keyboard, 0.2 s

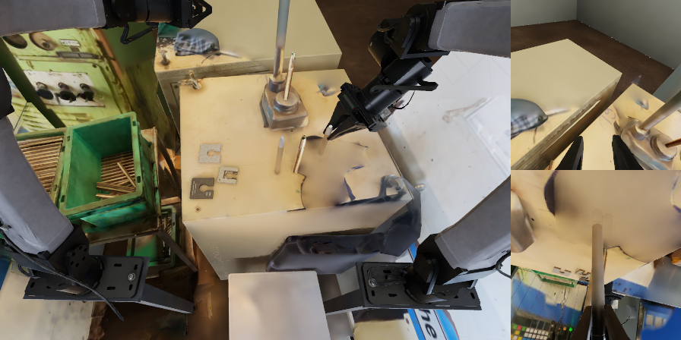R 164 419 352, -57 81 -12, 42 16 -89, 13. L -117 299 608, 67 36 65, 73 -19 -65, 30. Camera 535, 1 85 53, 100 -1 0

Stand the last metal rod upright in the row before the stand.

R> a1 f7 s3 k4 e2 j2 x13
